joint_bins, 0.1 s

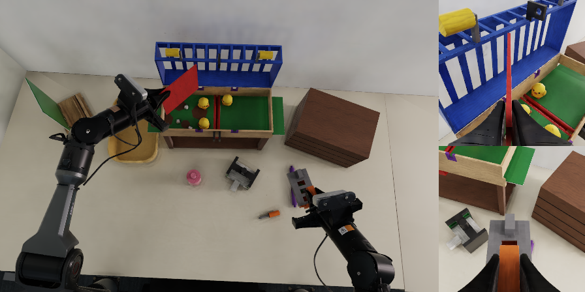R joints -8 59 -54 27 48 -36, 293 -255 282, 69 24 -69, 32 -95 -1, 16. L joints -5 107 -98 -57 42 67, 518 128 331, 67 -62 -41, -68 -74 0, 4. Camera 195 -3 1002, 28 -2 -96, 5 -100 3

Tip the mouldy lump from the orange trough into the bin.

126 126 130 130 128 125 0 128 128 128 128 128 128 0
